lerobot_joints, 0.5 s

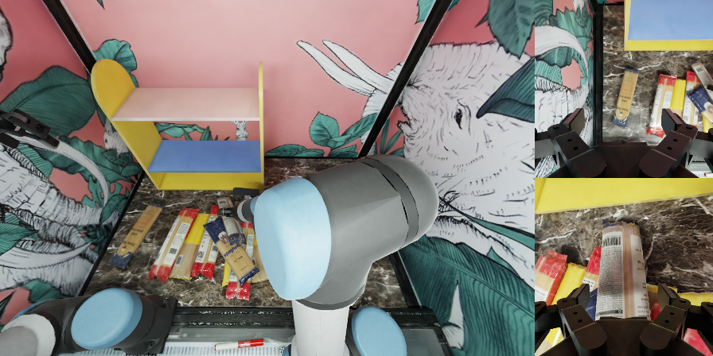R joints -154 -68 138 -193 -72 20, 369 100 75, 34 50 -79, 27 -86 -43, 76. L joints -170 -119 97 -83 -92 6, 290 485 486, 26 1 -97, 6 -100 0, 85. Camera -27 -59 798, 63 3 -77, 6 -100 1
{"right_j1.pos": -154.3, "right_j2.pos": -68.0, "right_j3.pos": 137.7, "right_j4.pos": -193.4, "right_j5.pos": -72.5, "right_j6.pos": 20.2, "right_grip.pos": 89, "left_j1.pos": -170.4, "left_j2.pos": -119.4, "left_j3.pos": 97.5, "left_j4.pos": -82.8, "left_j5.pos": -91.8, "left_j6.pos": 6.0, "left_grip.pos": 100}

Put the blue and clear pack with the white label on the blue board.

{"right_j1.pos": -153.1, "right_j2.pos": -63.4, "right_j3.pos": 135.5, "right_j4.pos": -196.1, "right_j5.pos": -73.1, "right_j6.pos": 21.1, "right_grip.pos": 90, "left_j1.pos": -170.4, "left_j2.pos": -119.4, "left_j3.pos": 97.5, "left_j4.pos": -82.8, "left_j5.pos": -91.8, "left_j6.pos": 6.0, "left_grip.pos": 100}
